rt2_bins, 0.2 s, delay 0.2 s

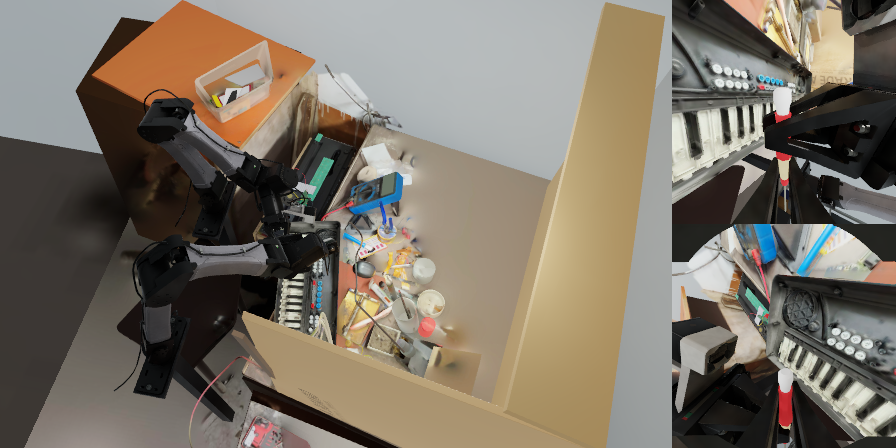R 297 97 188, -5 70 -71, 34 -66 -67, 14. L 254 88 186, 39 -79 -47, 3 -50 86, 11. Camera 504 -511 1355, -9 51 -86, 99 17 0

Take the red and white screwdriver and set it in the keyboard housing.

0 128 128 128 128 128 128 235 128 128 128 128 129 128 167
